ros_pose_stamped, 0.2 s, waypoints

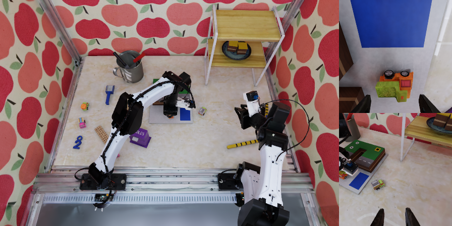R 260 -288 215, 80 37 -47, 41 -91 0, 28. L 345 9 50, 1 8 -100, -100 1 -1, 63. Camera -177 -2 968, 48 1 -87, 0 -100 -1
right_pose: {position: {x: 0.2603, y: -0.2875, z: 0.2152}, orientation: {x: -0.839, y: -0.181, z: -0.502, w: 0.109}}
right_gripper: {position: 0.0276}
left_pose: {position: {x: 0.3454, y: 0.0094, z: 0.0503}, orientation: {x: -0.703, y: 0.710, z: 0.025, w: 0.029}}
left_gripper: {position: 0.0627}

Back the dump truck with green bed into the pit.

right_pose: {position: {x: 0.2603, y: -0.2875, z: 0.2151}, orientation: {x: -0.840, y: -0.178, z: -0.500, w: 0.112}}
right_gripper: {position: 0.0280}
left_pose: {position: {x: 0.3330, y: 0.0022, z: 0.0930}, orientation: {x: -0.707, y: 0.692, z: -0.090, w: 0.114}}
left_gripper: {position: 0.0626}
